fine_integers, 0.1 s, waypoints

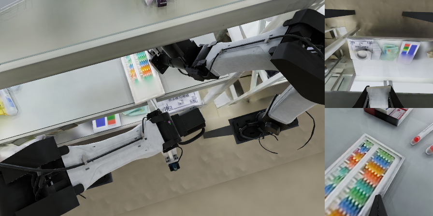R 327 -20 35, 60 46 -66, 61 -79 0, 0. L 72 17 5, 14 0 -99, -4 100 -1, 27. Camera 23 27 685, 17 -5 -98, -28 -96 0
32730,-1982,3502,-25016,-8446,-11325,0,7209,1659,518,-607,29979,-87,2731

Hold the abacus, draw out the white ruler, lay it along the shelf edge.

31223,-3298,1203,-25766,-8767,-10255,0,6427,1999,503,-666,29803,207,0
